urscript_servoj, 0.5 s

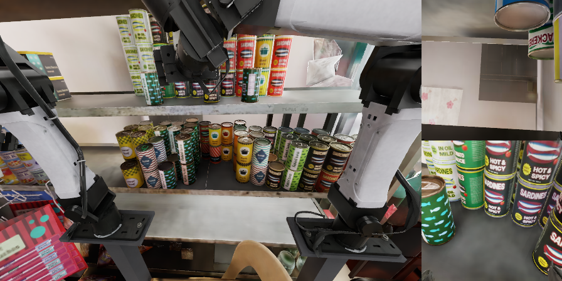R joints 90 95 102 -43 64 30, 155 89 385, 90 35 -26, 38 -92 5, 82. L joints 96 95 82 -90 56 -76, 110 578 219, 83 -4 -55, 2 100 -4, 92. Camera -245 -5 407, 89 8 -46, 7 -100 -3
servoj([1.5644, 1.6561, 1.7850, -0.7557, 1.1175, 0.5243]) # right
rq_move(27) # right
servoj([1.6796, 1.6562, 1.4242, -1.5778, 0.9725, -1.3329]) # left
rq_move(0) # left

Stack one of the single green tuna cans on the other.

servoj([1.5664, 1.8929, 2.0657, -0.7261, 1.1360, 0.4935]) # right
rq_move(26) # right
